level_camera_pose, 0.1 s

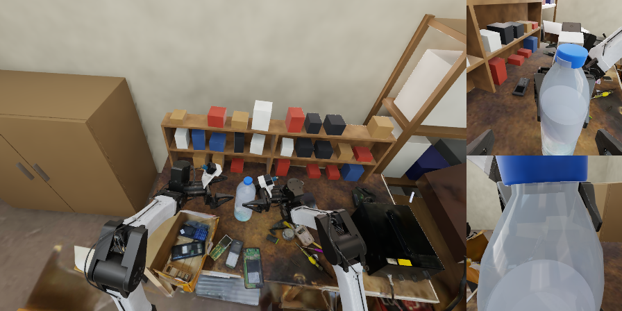R 63 710 469, -99 -5 -12, -12 6 99, 63. L -3 664 482, 95 21 23, 25 -7 -96, 94. Camera 881, 2 72 70, 100 -3 0
R516678367401495488488506599063 L499666370595521523525493404094

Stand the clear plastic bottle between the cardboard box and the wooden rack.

R516679369400495492492509599023 L508667371597521513515493401095
